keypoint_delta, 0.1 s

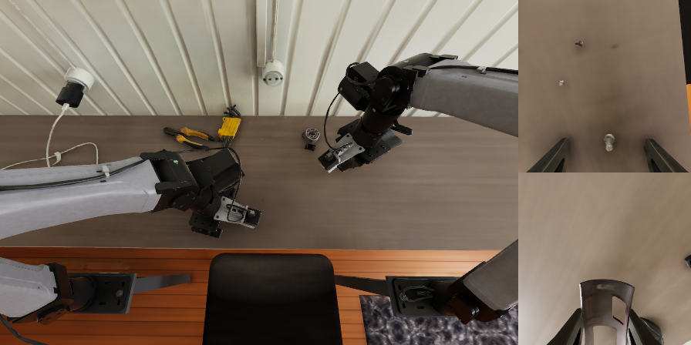R 235 488 257, 3 100 -5, -51 6 86, 40. L -94 536 118, 19 98 -6, -27 0 -96, 70. Camera 551, 0 91 41, 100 0 0

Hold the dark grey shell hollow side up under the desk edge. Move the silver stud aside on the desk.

R482483468473505554509497483 L501495499498500491503499510
